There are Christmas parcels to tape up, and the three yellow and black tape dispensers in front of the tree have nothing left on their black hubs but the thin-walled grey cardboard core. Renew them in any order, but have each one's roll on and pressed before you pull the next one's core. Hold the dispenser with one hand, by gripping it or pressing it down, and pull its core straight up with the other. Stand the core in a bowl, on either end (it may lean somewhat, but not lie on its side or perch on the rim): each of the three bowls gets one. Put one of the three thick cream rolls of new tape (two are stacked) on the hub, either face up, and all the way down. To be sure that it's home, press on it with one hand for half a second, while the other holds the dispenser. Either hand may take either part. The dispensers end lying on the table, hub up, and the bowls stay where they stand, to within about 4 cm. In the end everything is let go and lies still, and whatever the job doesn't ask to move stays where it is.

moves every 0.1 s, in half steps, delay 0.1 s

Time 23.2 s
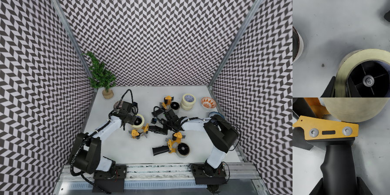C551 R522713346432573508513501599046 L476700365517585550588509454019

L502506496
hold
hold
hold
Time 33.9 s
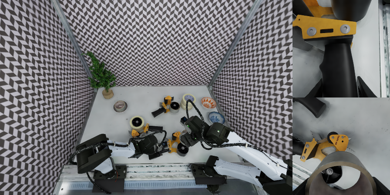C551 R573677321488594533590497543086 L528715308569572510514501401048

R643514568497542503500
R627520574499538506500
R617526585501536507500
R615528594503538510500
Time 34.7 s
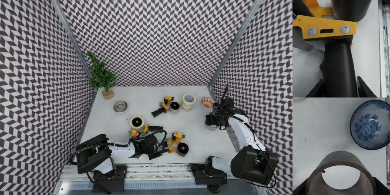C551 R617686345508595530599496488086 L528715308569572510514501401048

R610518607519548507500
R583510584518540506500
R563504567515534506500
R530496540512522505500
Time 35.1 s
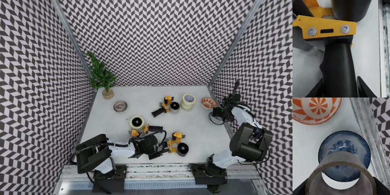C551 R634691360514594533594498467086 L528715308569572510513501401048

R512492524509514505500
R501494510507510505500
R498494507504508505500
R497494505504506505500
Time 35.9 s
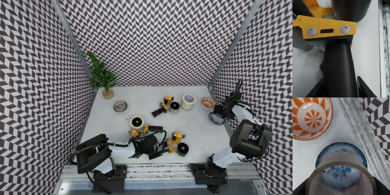C551 R637691363516592535591500459086 L528715308569572510513501401048

hold
hold
hold
hold
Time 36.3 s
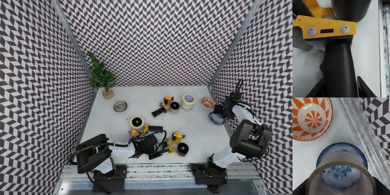C551 R637691364515592536591501459086 L528715308569572510513501401048

hold
hold
R503524500
R504550499
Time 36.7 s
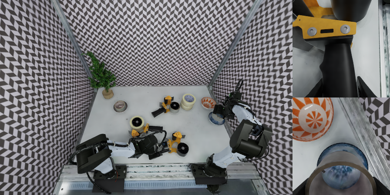C551 R637691364515592536591501459086 L528715308569572510513501401048

R503568497
R501580494
R500558497
R500532500
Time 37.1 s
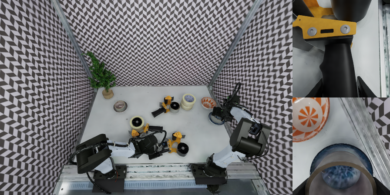C551 R637700364515592536591501459086 L528715308569572510513501401048

R500516500
R499514496
R495516491496500501514
R495516488496500501510
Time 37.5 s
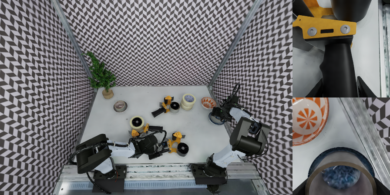C551 R638700365516591538591501459087 L528715308569572510513501401048

R494516489496500501507
R495512491
R499506496
hold
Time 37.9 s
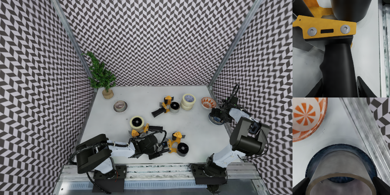C551 R637701364515592536591501459095 L528715308569572510513501401048

R499462498
R499422498
R475396526502490499500
R453382552506480498500
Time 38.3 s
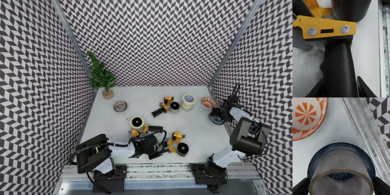C551 R638695365515592536591501459095 L528715308569572510513501401047

R414410582506468498495
R389446601504460499495
R380478613503456500494
R381494617502454499494
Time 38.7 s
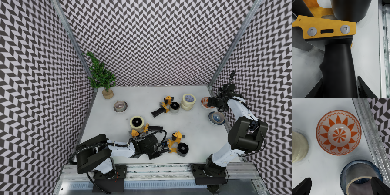C551 R626684380510589544597501475090 L528715308569572510513501401047

R392488614504456499494
R398476611509458498494
R420474585509468498494
R439480561504474499494
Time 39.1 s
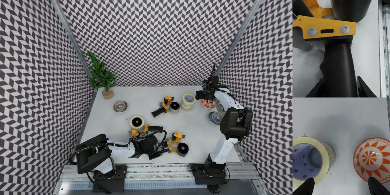C551 R607683401500588548600501499081 L528715308569572510513501401047

R466488528502484499494
R485492513500490500494
R492494499498494501494
R493494501498496501494
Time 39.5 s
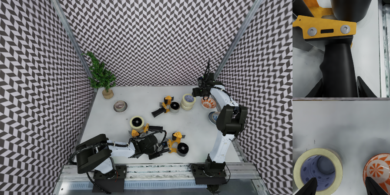C551 R604683404498587548600500504073 L528715308569572510513501401047

R493492501500496500494
R493492504500496500494
R493492504501498502494
R494496502501498502494
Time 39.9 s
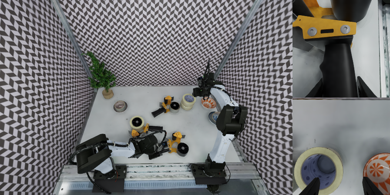C551 R604682404497588548600500505065 L528715308569572510513501401047

R496500501500498500494
R497500500500498500494
R497500500500500500494
R500500500500500500494
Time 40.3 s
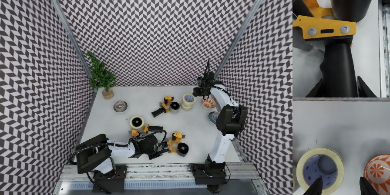C551 R604682404496588548600501506055 L528715308569572510513501401047

R500500500500500500494
R501500502500500500494
R501500502500500500495
hold
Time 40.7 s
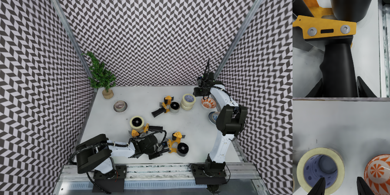C551 R603682404496588548600501506048 L528715308569572510513501401047

hold
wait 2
R500522500 L500502500500500500490
R497542500
R497566500
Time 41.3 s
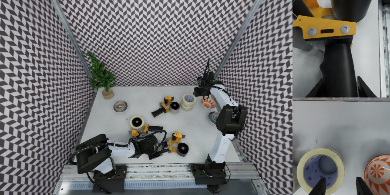C551 R603683405496587548600501507047 L528715308569572510513501401047

R497578500
R497568505
R498554510
R498532510
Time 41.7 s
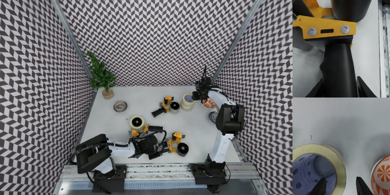C551 R603693403496589546600501507047 L528715308569572510513501401047

R496516508
R497508505
R498508501
R499510498
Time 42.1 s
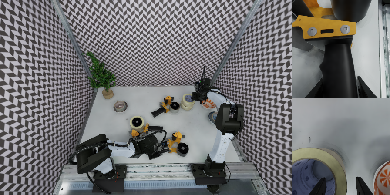C551 R603695405496588548600501507047 L528715308569572510513501401047

R499512496
R499508496
R499504498
R500500500500502500460
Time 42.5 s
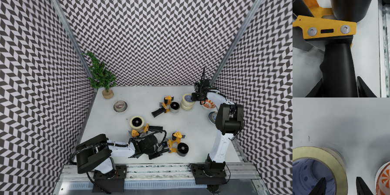C551 R603697404496588548600501507047 L528715308569572510513501401047

R501498502502502499460
R500498500500502500474
R504500499499502498483
R504500499500502500483
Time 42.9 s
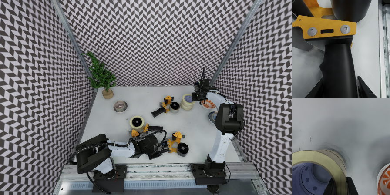C551 R602697405495587548600501507018 L528715308569572510513501401047

R503500497500500500483
R503472497
R503444497
R494418474499496498490
R483394454502492499490
R465406412503482497490
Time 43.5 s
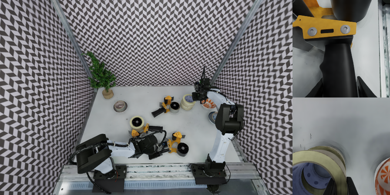C551 R602694402496590544600501507019 L528715308569572510513501401047

R447414377507474496490
R437432352507468496490
R435450353506466498490
R437460362506466498490
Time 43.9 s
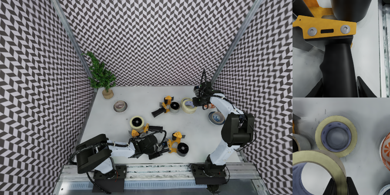C551 R596687382494591541598499517019 L528715308569572510513501401047

R437464362506466501490
R435466359506466501490
R433466358506466501490
R435470356503466500490
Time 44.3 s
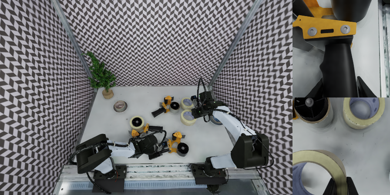C551 R586684355488592538593498536019 L528715308569572510513501401047

R438476354500468500490
R444482349499470498490
R447486346496474498490
R458496358496480498490
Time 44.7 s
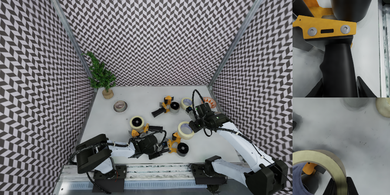C551 R576682335482592535585497553019 L528715308569572510513501401047

R466506372495486497490
R488524417
R504534458497508500490
R514522491501514502490
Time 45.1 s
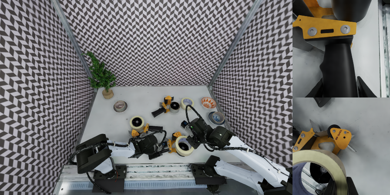C551 R569685315479593529575497566018 L528715308569572510513501401047

R507504505505512503490
R497486513509508508490
R495484512509506508490
R496484511508504506490
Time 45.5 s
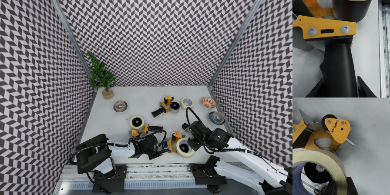C551 R571688314482594528578497562018 L528715308569572510513501401047

R495484509506504508490
R496486508505502506490
R495488507504502505490
R495492504
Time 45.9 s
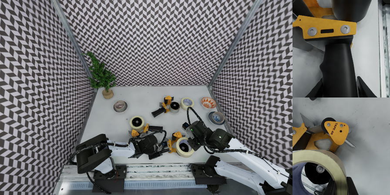C551 R571687314481593530579497561018 L528715308569572510513501401047

R497492503
R497492503
R497494503
R497494503
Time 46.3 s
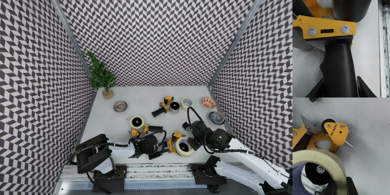C551 R571687314480593530579497561018 L528715308569572510513501401047

R498496501
hold
hold
hold
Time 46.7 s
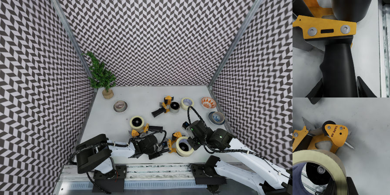C551 R571686315480593531579497561018 L528715308569572510513501401047

hold
R501504502501500504490
R502508506502500506490
R501514504
R499524498
R499534493497494500490
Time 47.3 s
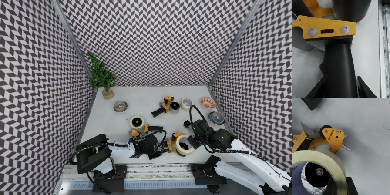C551 R571685316478591534581498558018 L528715308569572510513501401047

R501536492496496498490
R499534493
R499532496
R499532496
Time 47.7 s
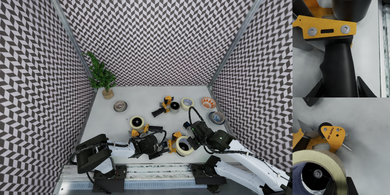C551 R571689316478592534581498559018 L528715308569572510513501401047

R499532496
R501534494
R501534494
R504538492496496498490
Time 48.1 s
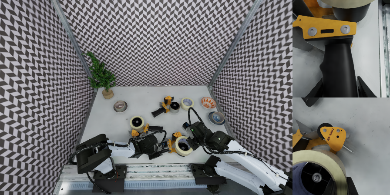C551 R570691316477591534581499559018 L528715308569572510513501401047

R505544491495496497490
R508548491495496494490
R500500500500500500490
R500500500500500500490
